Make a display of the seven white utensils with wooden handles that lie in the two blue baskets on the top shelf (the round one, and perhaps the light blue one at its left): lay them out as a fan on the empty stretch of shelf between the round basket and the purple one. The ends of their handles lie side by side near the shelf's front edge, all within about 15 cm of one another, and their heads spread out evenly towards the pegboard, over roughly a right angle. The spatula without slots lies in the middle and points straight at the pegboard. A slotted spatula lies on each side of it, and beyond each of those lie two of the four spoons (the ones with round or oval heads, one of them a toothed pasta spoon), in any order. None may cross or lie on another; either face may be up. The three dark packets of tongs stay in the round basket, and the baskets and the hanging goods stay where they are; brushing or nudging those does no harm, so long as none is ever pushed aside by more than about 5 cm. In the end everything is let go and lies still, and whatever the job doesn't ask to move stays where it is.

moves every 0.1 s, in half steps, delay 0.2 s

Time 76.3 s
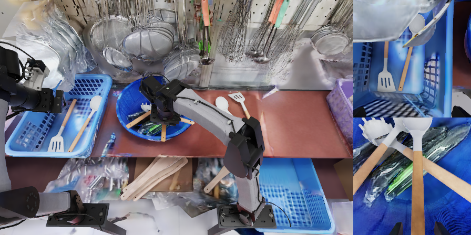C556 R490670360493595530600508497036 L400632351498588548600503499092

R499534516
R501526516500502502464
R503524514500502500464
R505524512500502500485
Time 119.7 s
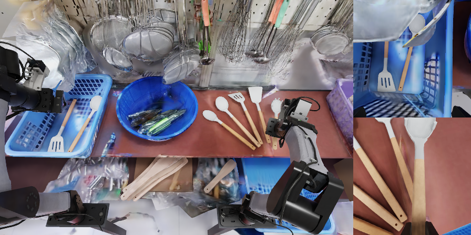C556 R607680358526583550593492464016 L400632351498588548600503499092

R628532542535538489490
R620526538533534489490
R613524533533534487490
R601522528531532487490
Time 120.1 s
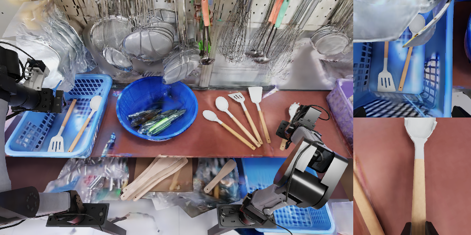C556 R625691361536579550584494447016 L400632351498588548600503499092

R595520528531530485490
R574514520525524486490
R561508513521520486490
R545510504515516489490
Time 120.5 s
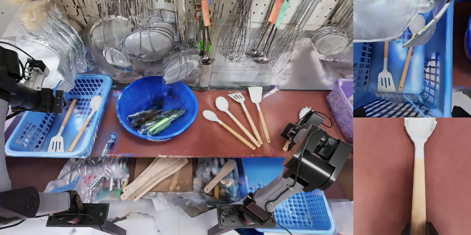C556 R637700364543575550577499436017 L400632351498588548600503499092

R536518497511514489490
R528514496509512491490
R521510492507510493490
R515504493504508496490
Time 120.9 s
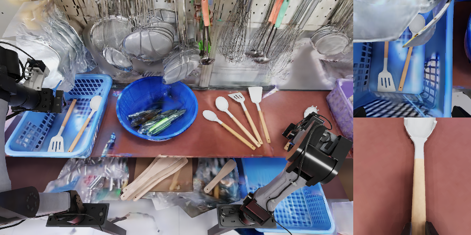C556 R641702366548571553574500433017 L400632351498588548600503499092

R512502497504504498490
R512502497504504496490
R512502497504504496490
R512502497504504496490
R512502497504504496490
R512502497504504498490
R512502497504504498490
R510502495
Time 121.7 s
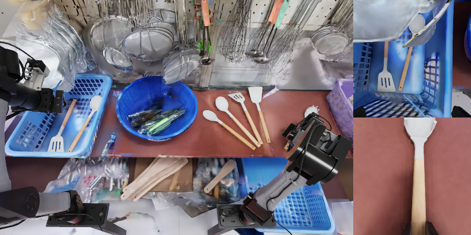C556 R641703366548570553574500433017 L400632351498588548600503499092

R508504495
R508504495
R506504496
R506504496
R506504496
R506504496
R506504496
R506504496
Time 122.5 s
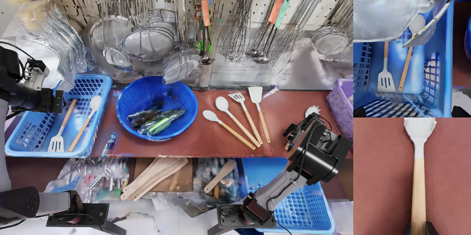C556 R642702366549569553574500432017 L400632351498588548600503499092

R504504496
R502506498
R500506498
R500506498
